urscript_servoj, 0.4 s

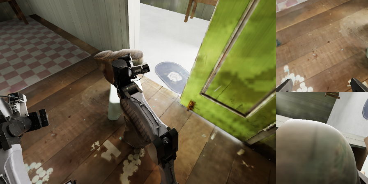R joints 32 115 123 -11 45 77, 539 -31 442, 97 -22 -6, -11 -25 -96, 81. L joints 35 65 94 -72 7 10, 234 373 369, 65 32 -69, 39 -92 -6, 92. Camera -47 -63 859, 67 -1 -75, 0 -100 1
servoj([0.5631, 2.0059, 2.1435, -0.1929, 0.7831, 1.3424]) # right
rq_move(30) # right
servoj([0.6075, 1.1312, 1.6340, -1.2529, 0.1144, 0.1809]) # left
rq_move(1) # left

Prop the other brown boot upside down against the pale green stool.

servoj([0.6577, 2.1805, 2.2539, -0.0013, 0.9272, 1.3525]) # right
rq_move(144) # right
rq_move(0) # left
